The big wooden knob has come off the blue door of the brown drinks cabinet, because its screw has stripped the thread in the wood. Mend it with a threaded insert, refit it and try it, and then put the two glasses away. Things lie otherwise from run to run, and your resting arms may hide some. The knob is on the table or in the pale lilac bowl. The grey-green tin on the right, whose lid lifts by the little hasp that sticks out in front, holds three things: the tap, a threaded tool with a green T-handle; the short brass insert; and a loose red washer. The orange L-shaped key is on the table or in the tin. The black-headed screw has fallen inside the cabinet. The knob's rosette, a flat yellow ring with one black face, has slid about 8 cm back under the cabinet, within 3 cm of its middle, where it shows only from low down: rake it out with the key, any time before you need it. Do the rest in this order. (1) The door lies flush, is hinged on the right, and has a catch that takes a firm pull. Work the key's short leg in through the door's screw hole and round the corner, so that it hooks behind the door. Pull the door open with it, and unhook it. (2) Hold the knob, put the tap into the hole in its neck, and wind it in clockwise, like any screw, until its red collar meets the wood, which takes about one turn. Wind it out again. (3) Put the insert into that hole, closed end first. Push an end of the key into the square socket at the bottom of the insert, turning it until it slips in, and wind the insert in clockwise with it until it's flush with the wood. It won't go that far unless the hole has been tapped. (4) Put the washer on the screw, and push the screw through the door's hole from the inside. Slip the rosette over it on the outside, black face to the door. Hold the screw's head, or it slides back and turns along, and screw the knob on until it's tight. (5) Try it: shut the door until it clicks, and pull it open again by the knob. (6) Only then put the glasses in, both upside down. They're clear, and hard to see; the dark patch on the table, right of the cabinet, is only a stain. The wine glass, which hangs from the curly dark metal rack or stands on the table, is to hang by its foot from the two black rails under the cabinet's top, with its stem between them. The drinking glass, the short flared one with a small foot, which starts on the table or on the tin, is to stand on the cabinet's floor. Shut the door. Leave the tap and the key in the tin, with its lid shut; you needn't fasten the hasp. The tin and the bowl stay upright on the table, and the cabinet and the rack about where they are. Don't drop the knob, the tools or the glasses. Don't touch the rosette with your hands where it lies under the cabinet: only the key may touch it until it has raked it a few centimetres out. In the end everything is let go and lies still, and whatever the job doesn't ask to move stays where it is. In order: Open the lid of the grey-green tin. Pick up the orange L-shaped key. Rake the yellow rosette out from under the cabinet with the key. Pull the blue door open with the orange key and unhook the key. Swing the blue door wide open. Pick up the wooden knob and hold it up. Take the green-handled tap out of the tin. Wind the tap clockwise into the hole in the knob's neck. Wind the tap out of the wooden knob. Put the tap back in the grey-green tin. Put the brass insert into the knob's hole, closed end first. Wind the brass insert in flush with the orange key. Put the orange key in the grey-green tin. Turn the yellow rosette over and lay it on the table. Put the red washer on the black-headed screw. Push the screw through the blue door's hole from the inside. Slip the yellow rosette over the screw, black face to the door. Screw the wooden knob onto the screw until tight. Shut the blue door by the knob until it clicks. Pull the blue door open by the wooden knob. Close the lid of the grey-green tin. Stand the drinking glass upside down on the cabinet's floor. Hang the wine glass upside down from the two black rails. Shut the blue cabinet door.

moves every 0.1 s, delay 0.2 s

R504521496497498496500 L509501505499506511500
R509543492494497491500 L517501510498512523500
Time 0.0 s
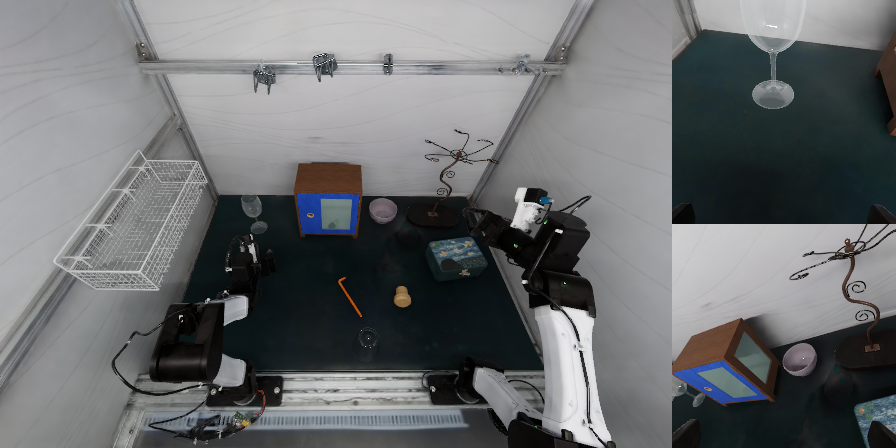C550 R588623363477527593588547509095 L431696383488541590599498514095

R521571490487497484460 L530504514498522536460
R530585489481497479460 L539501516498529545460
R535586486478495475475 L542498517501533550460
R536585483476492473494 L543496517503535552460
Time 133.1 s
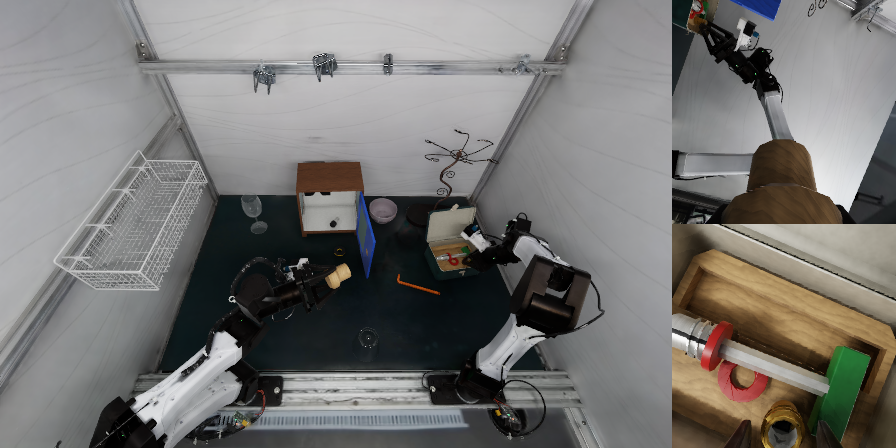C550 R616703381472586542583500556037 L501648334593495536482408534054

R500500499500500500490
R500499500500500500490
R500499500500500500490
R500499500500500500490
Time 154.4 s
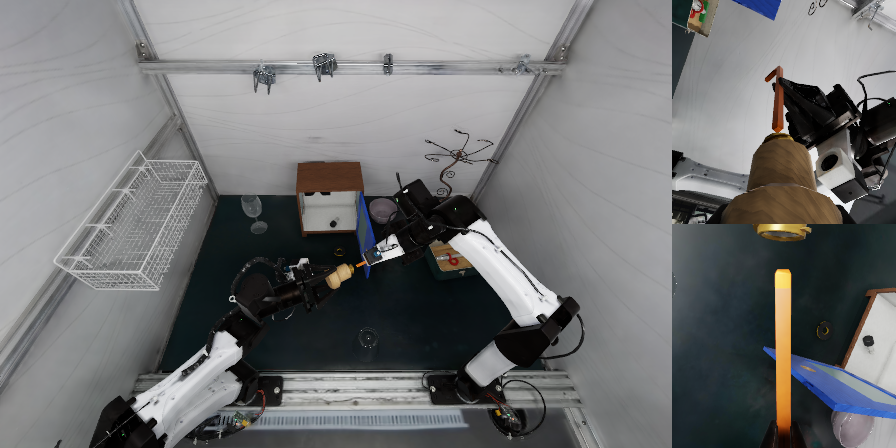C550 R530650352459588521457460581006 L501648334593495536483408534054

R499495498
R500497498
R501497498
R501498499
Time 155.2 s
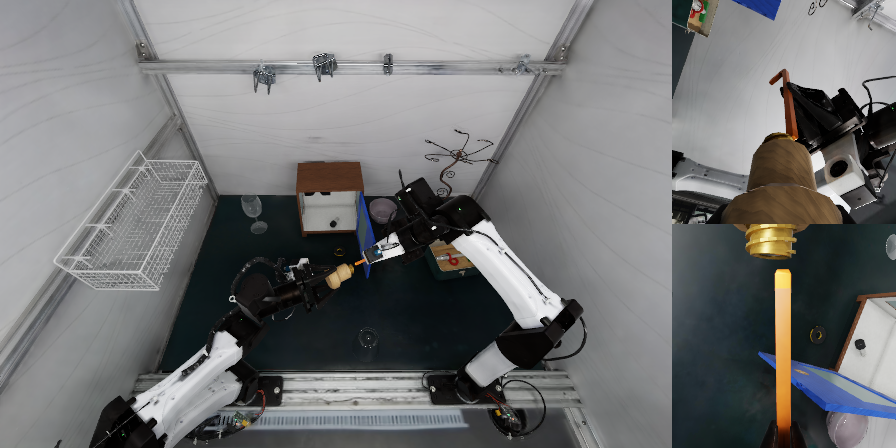C550 R529648351456587522459458581006 L501648334593495536483408534054

R501512499
R501512499
R501509500
R499505501
R500505501
R500506500
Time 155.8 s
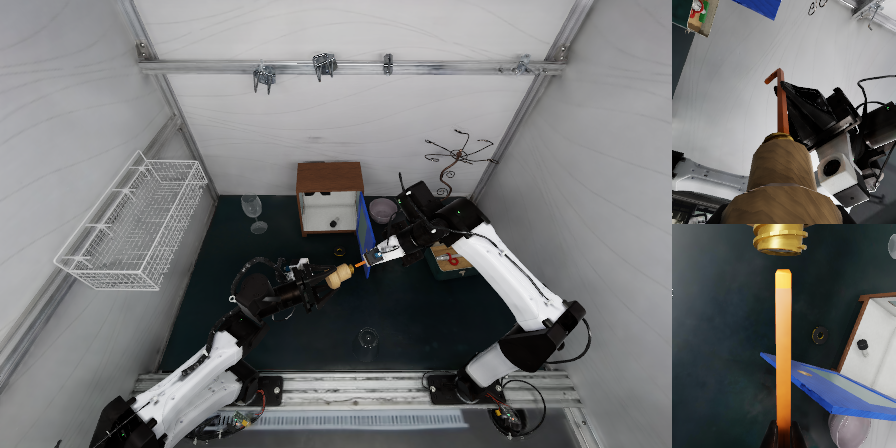C550 R529650351455587523459458581006 L501648334593495536483408534054

R501506500
R501505500
R500503500
hold
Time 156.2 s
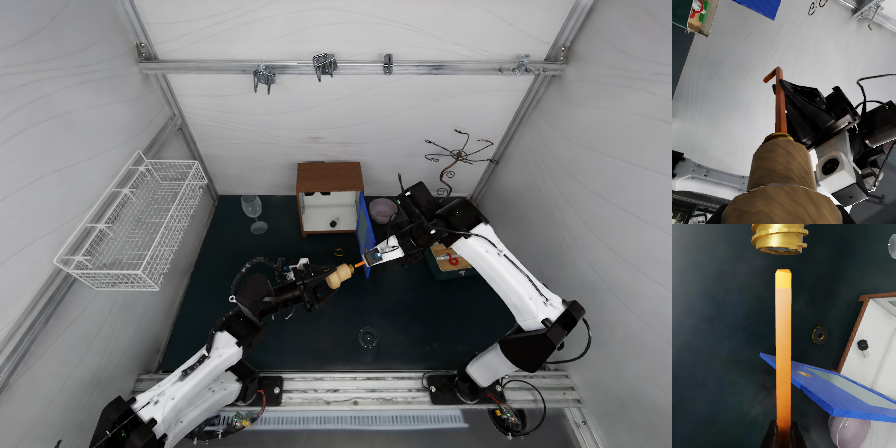C550 R529650351456587522459458581006 L501648334593495536483408534054

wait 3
R498499499
R496498499
R497498499
R499498501
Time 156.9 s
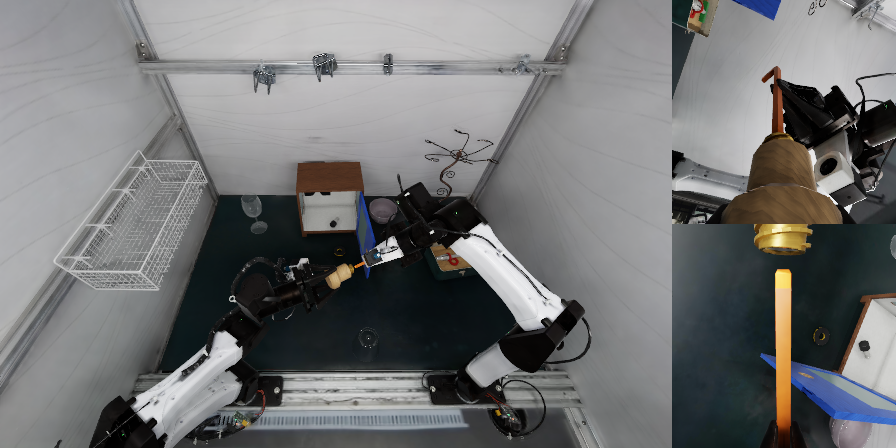C550 R529651351456587522458458581006 L501648334593495536483407534054

R500498502
R500498502
R501498502
R501498502
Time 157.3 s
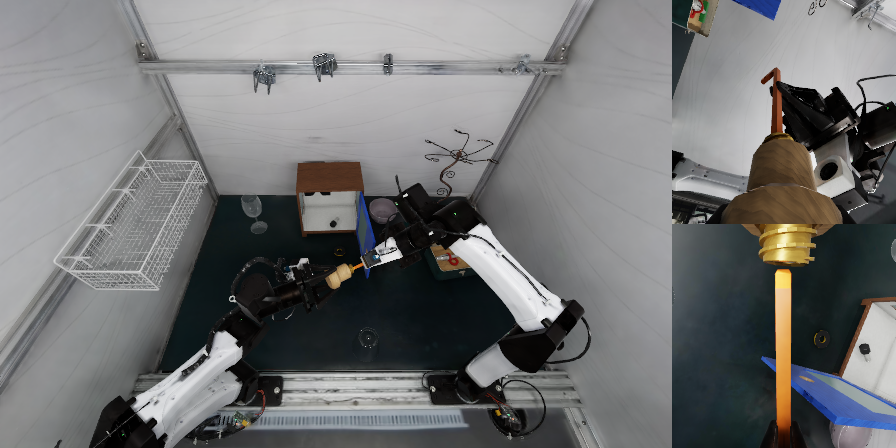C550 R528651350455587521458458581006 L501648334593495536483407534054

R501500502
hold
R497502501
R493500501501501500494
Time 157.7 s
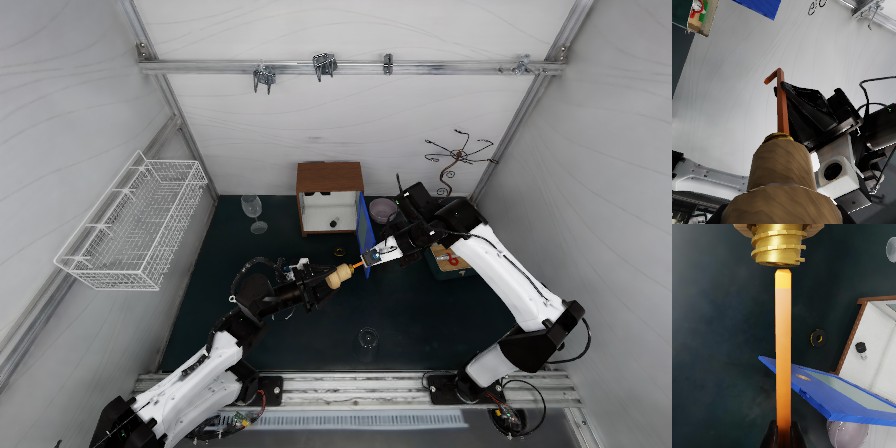C550 R528650351455586523459457580006 L501648334593495536483407534054

R488500498
R487501495500501500494
R485501494
R485501494
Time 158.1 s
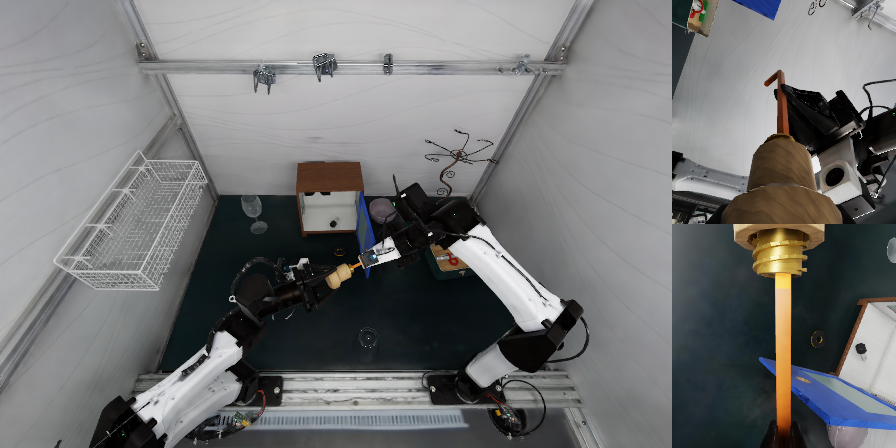C550 R526650350456587523459458580006 L501648334593495536483407534054

R485501495
R486502495
R486502495499500500494
R484502493
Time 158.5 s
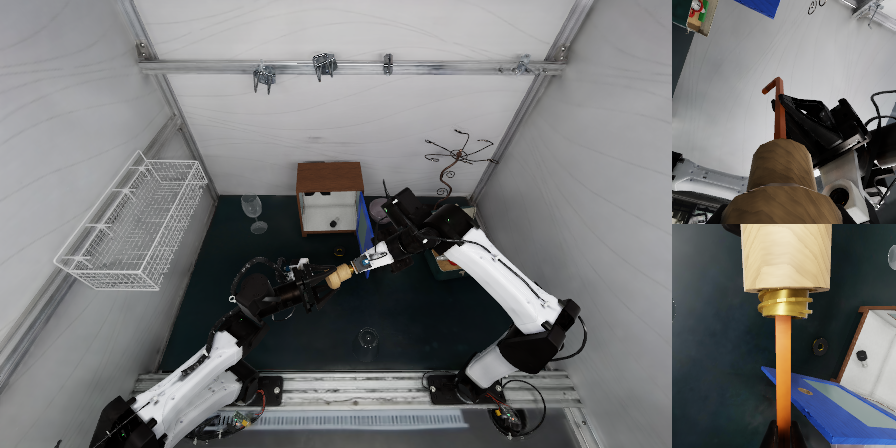C550 R522650347456587523459458581006 L501648333593495535483407534054

R488502495
R491503496
R490503496498498502494 L501500499511500507490
R490503496498497502494 L501500498524501514490
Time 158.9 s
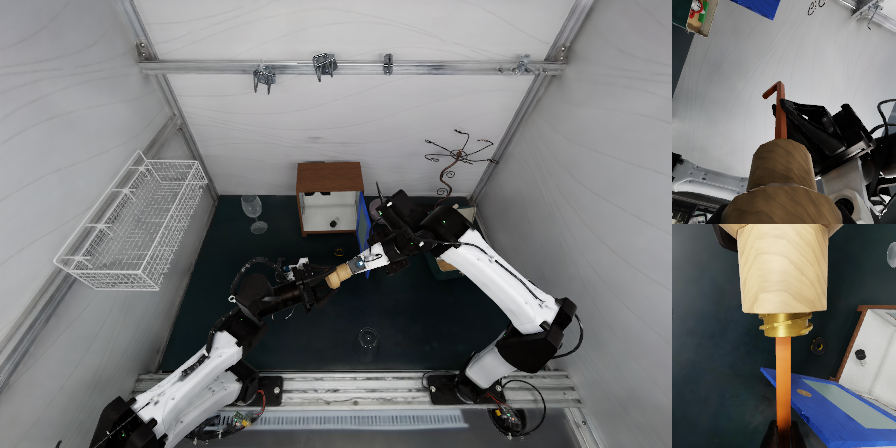C550 R520649346458587525460457581006 L501648334593495536483407534054

R490503496498497502494 L499500499540500523490
R491502496498497502494 L499500500552499529490
R492501497498497503494 L499499499562499533490
R493501497498497502494 L499499499568500536490
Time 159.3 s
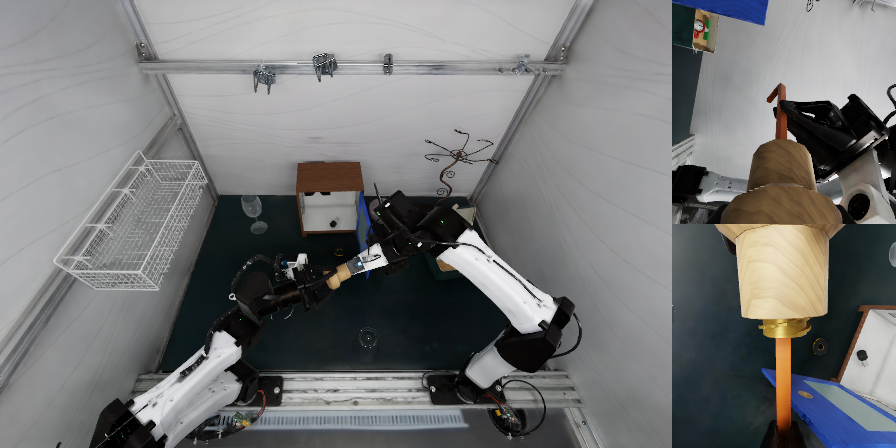C550 R520650346458588525460458581006 L501649334593500536495401512054

R494500497499498502494 L498498501571500538490
R495500497 L497498504572500539490
R497500497 L497496505573500539490
R498500497 L497495506573499539490
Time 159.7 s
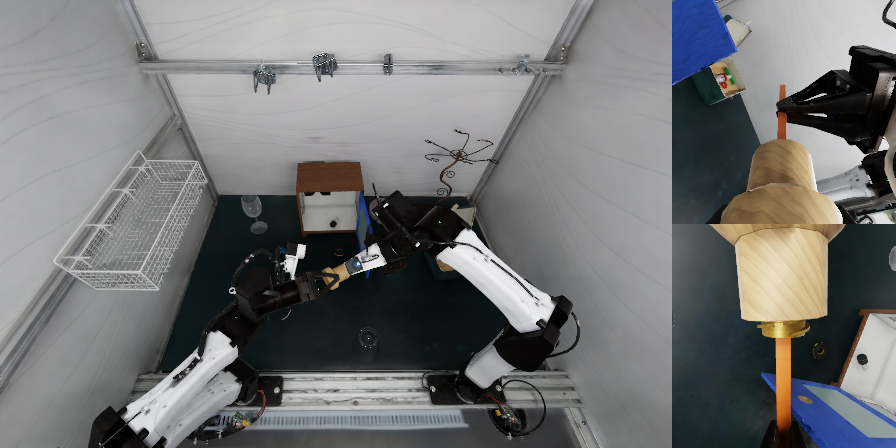C550 R518650346457587524459458581006 L500650334592508538526415454054

R499501496 L497496507573498539490
R500501497 L497497509573498539490
R500501497 L497495509572497539490
R500501497 L497494510572497539490
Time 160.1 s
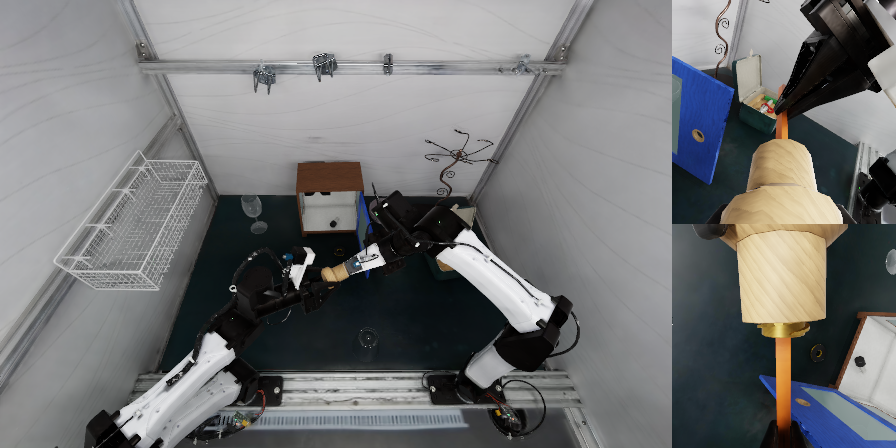C550 R518650346456587524459457581006 L499651334589513544546476414054

R500501497 L497492509572497539490
R500501497 L497490509572497538490
R501501497 L498489507572497537490
R501500497 L498486506573497536490
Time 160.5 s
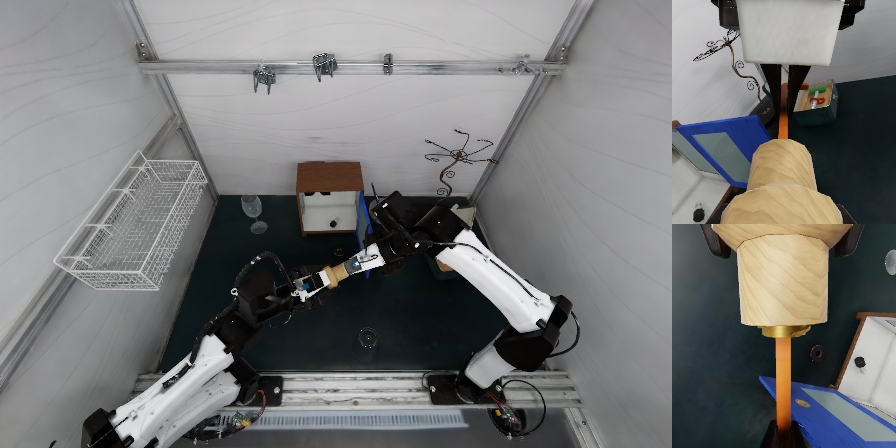C550 R517650346456587524459457581006 L499651336584513552539550423054

R501499497 L500487506572498536490
R501498498 L502489506571499536490
R501498498 L503488505567499533490
R501499498 L502487503562499530490
